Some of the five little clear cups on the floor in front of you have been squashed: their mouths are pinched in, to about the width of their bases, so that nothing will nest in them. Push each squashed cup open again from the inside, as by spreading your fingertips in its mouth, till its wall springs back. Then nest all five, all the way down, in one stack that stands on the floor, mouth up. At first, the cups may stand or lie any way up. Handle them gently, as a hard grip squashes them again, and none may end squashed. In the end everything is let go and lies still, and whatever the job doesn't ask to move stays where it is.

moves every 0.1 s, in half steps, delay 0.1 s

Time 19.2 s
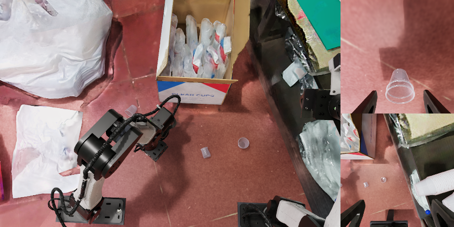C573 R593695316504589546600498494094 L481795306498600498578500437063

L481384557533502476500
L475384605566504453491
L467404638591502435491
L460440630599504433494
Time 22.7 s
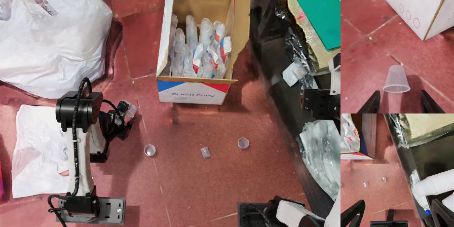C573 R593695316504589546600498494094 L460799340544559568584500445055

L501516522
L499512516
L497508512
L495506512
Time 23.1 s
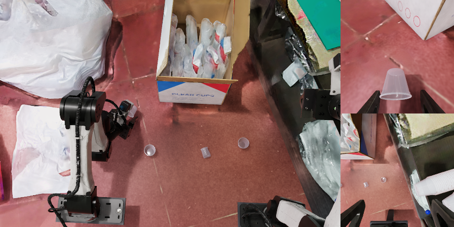C573 R593695316504589546600498494094 L461802341545558568583501444055

L495506512
L495506510
L495506512
L495506512500494500500
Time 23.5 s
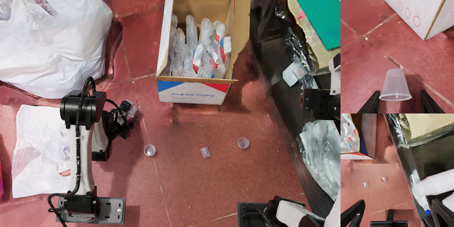C573 R593695316504589546600498494094 L461802341545558568583501444055

L495506510
L494504504
L496504502500496500480
L498502502500498500480
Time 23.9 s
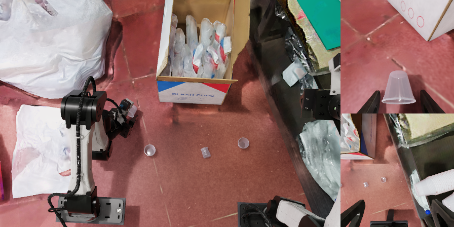C573 R593695316504589546600498494094 L461803343544558569584501446050

L498502502500500500489
hold
L500482500496500502500
L500462498492500502500
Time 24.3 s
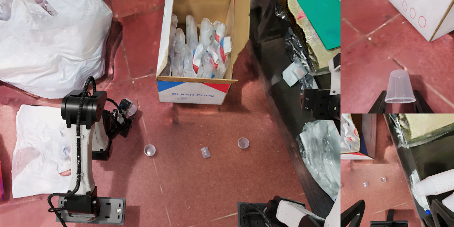C573 R593695316504589546600498494094 L461803343543557570585501447037

L493464470467498514500
L487470447443496525500
L488472417428498538500
L488482386416500544500
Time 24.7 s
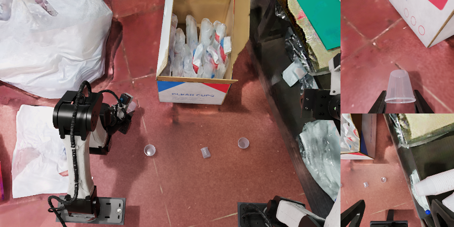C573 R593695316504589546600498494094 L461794344539566565586500448037

L491480362410502551500
L493472350407500555500
L500460342403500559500
L504448334401498561500
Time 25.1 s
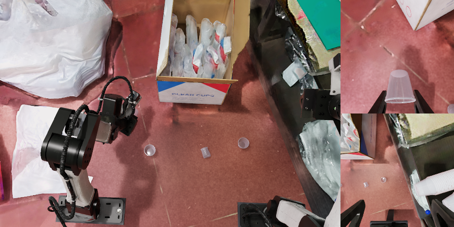C573 R593695316504589546600498494094 L464787334525588541584501446037

L505456324397500565500
L505462316395500569500
L502472330405502567500
L494486344413502566500
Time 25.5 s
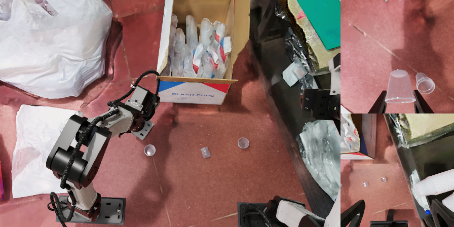C573 R593695316504589546600498494094 L475781321506599508581500441037

L480498373431502556500
L481500403446502547500
L481502437464502532500
L484508459475500523500
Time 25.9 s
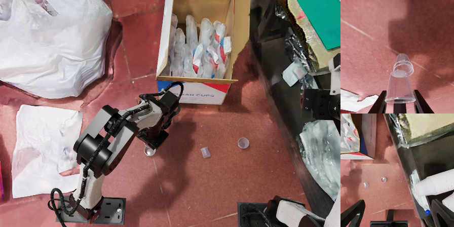C573 R593695316504589546600498494094 L481784309487597482578499438037

L478506467479500519500
L477504471481500517500
L476496469483502515500
L474488469483500515500
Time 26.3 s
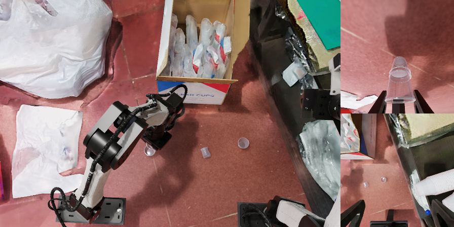C573 R593695316504589546600498494094 L482788308483596479578500438037

L474486469485500515500
L474484469485500515500
L472486467483502515500
L472486467483502515500
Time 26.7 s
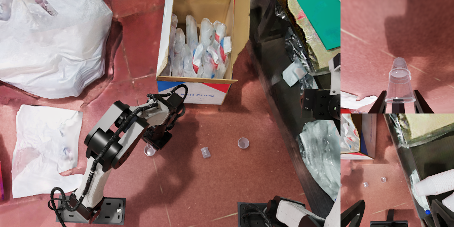C573 R593695316504589546600498494094 L483788308483596479578500438037

L472486467485502513500
L472486469487502513500
L477488473489500511500
L481490479490500508500
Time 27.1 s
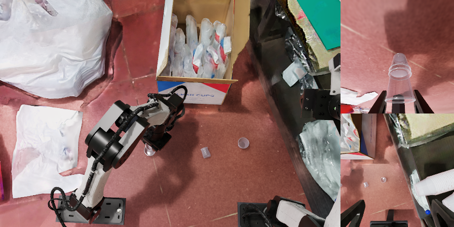C573 R593695316504589546600498494094 L481787306480595476578500438037

L487492485492500506500
L492496490
L496498496
hold
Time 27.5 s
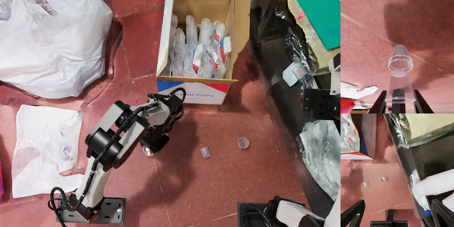C573 R593695316504589546600498494094 L479786304477593472578500438037

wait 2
L504504504
L508506506
L512510507502502498500
L514512509
L512510507
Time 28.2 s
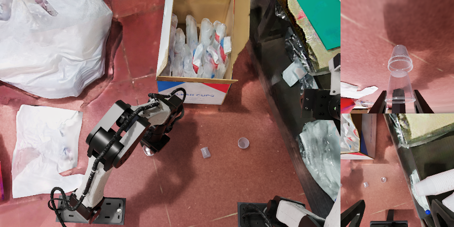C573 R593695316504589546600498494094 L479787304477593471578500437037

L510508509
L508506508
L508506508502500498500
L508506508
L506506508
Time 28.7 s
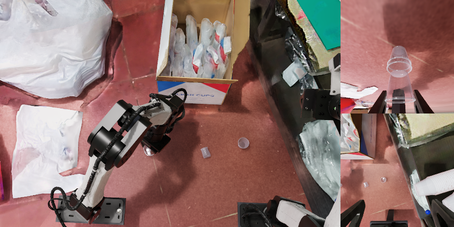C573 R593695316504589546600498494094 L480787304476593471578500437037

L506506506
L504506504
L500512500498500500500
L498518496496500502500
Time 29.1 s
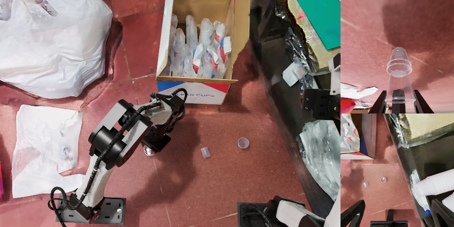C573 R593695316504589546600498494094 L480788304476593471578500437037

L502524500
L506526508498500502500
R493488482502500500460 L511524511498500500500
R488478467504498498460 L511524511498500500500
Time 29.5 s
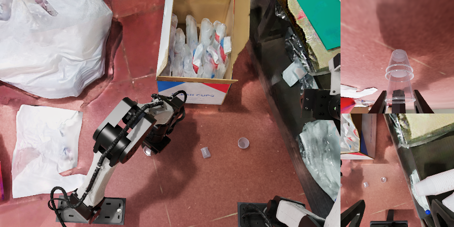C573 R593695316504589546600498494085 L480791304474591468578500437036

R478512467506498498479 L504518504
R468550470508500498500 L502514500
R455604480502498498500 L502508500500500500528
R454630502500498500500 L502506502500500500528
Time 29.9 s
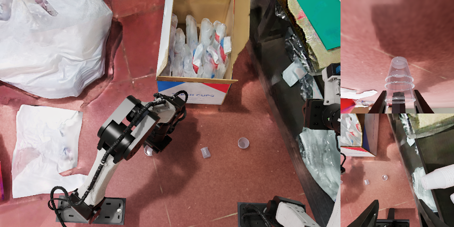C573 R588700310502589546600499497055 L480794305473591467578500437042

R455640524502500500500 L502470502500500500516
R456640534504500500500 L500436500
R454646544504500500500 L492390492500478500500
R455652552502498500500 L485348487502456500500
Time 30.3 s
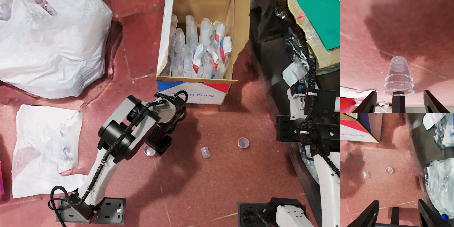C573 R579727308498593536600500504055 L480792304472590467578501437063

R455654560502498500500 L457328488508440494491
R455656564502496500500 L423330484510430492491
R461652566504496498500 L380358470512424491494
R465650568504496498500 L362384461512426491500
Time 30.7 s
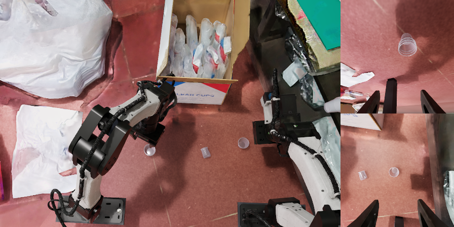C573 R571755312496596527600501509055 L474769307484594471591502459055

R477644557500496498500 L348412454520428491500
R484638545498496496500 L344428456526430493500
R495616522494498496500 L342446460532434496500
R500600502490498497500 L344460470538440500500
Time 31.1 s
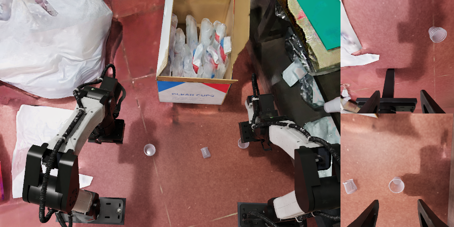C573 R567779317496598519599501513055 L448754303499598480600501500055

R500570496492498496500 L351478475538446506500
R498550494492496496500 L355490481537450510500
R496532498494496496500 L371504492533456512500
R496526498494496496500 L384514500529460515500
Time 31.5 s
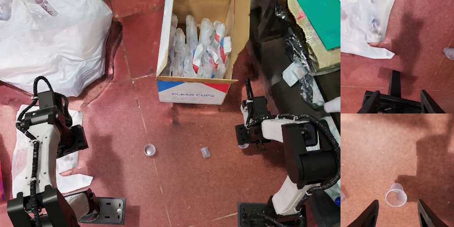C573 R567791316497599513599501513055 L424750297502600494593500538055

R496516502 L420528500516472509500
R498508506 L446538499508480506500
R498504508 L468530504506492504500
R498504506 L480522507506498504500
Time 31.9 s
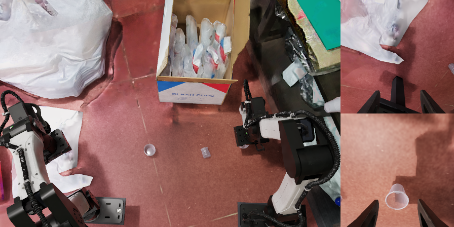C573 R566793316497599511599501513055 L412753294502600497584500554055

R498504504 L485508511508500506500
R498504502 L487506511510500505500
R500504502 L489506511508500506500
L489506511508500506500
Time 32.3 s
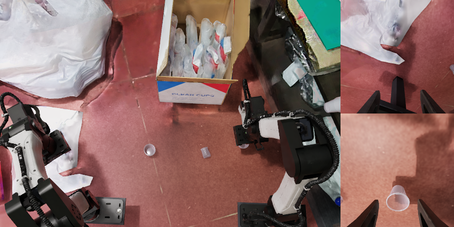C573 R566793316497599511599501514055 L411755294502600497584500554055

R504502498 L490504508508500506500
R502502496 L492502504506500504500
R502500496 L494498504
R502502496 L496496504
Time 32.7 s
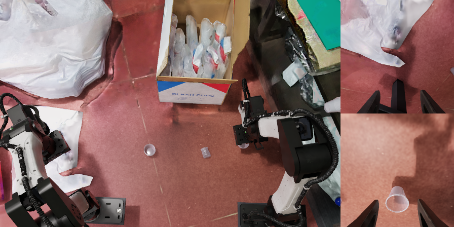C573 R566793317498599512599500514055 L410756295500600499584500555055

L498494502
L500494500
hold
hold
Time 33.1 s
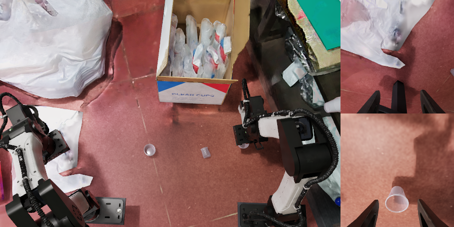C573 R566793317498599511599500515055 L410755295499600501584500554055

hold
hold
R500510490496500500500
R499518482492498498500
R499526476488498499500
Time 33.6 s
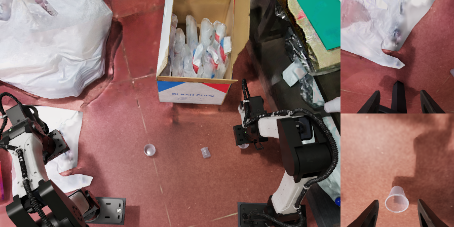C573 R566794316498599510599500515055 L410755296499600501584500554055

R499526476488498499500
R499522480490498498500
R499520484492500498500
R500514490
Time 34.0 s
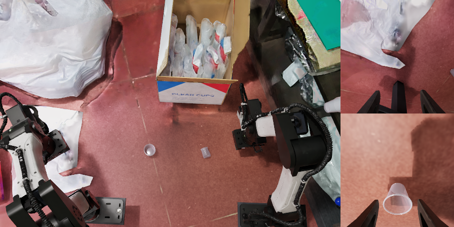C573 R566798312499600504599500515055 L410755296499600501584500554055

R500508494496500500500
hold
hold
R498500502
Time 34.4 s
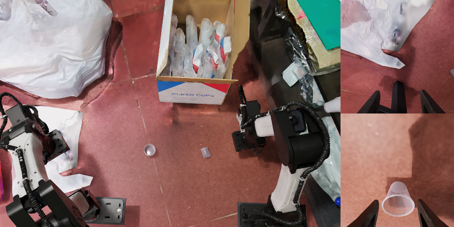C573 R567800311500600501599500516055 L410755296499600501584500554055

hold
R500502502
hold
R500500502500500500480
R498500502500500500480
R500500502500500500489
hold
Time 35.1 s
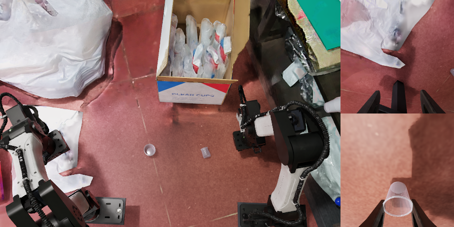C573 R567800311500600501599500516036 L410755295499600501584500554055

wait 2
R500474496
R502448492
R481418487498488500500
R459392486500478500500
R413394484500468500500
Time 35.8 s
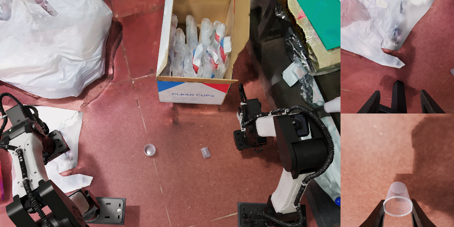C573 R565794311500600502598500518036 L410755295499600501584500554055

R383406482500466500500
R366436473494464498500
R366458467492466496500
R366466469492466494500
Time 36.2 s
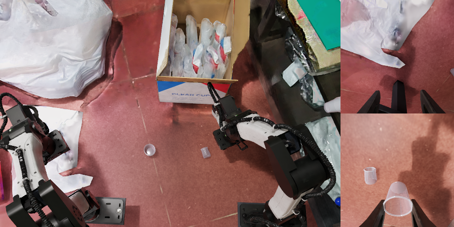C573 R544782311498600505590500543036 L410755295499600501584500554055

R366474471492466494500
R366482473492466494500
R369482474494466494500
R367488477496466494500
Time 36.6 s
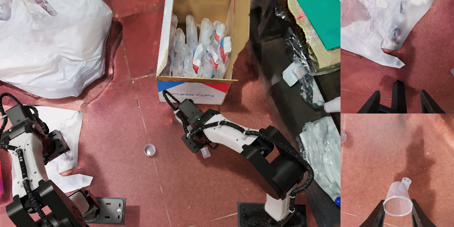C573 R518777309496600504577500564036 L410755295499600501584500554055

R367492475496464494500
R377498478496466494500
R387502484498468496500
R417512488498474496500
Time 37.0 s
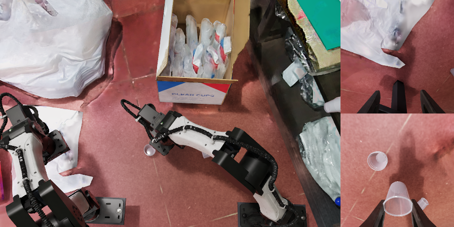C573 R492776308493600505562500578036 L410755295499600501584500554055

R437520489498480496500
R469528486496488492500
R487532485494492490500
R499528486494496490500
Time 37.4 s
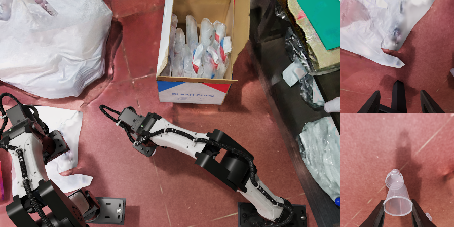C573 R480779307492600505554500584036 L410755295499600501584500554055

R501522488496496492500
R502512490496498494500
R502506490
R502502492
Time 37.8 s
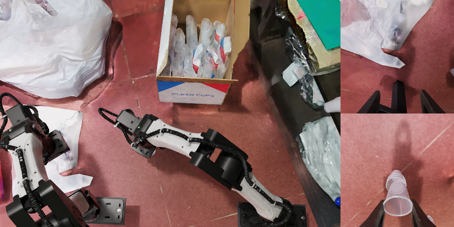C573 R480783307495600503553500585036 L410755295499600501584500554055

R504500492
R504502492
R504502492
R504502492
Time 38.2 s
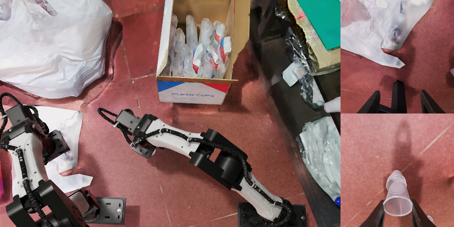C573 R479783306495600503553500585036 L410755295499600501584500554055

R504502492
R504502496
hold
hold
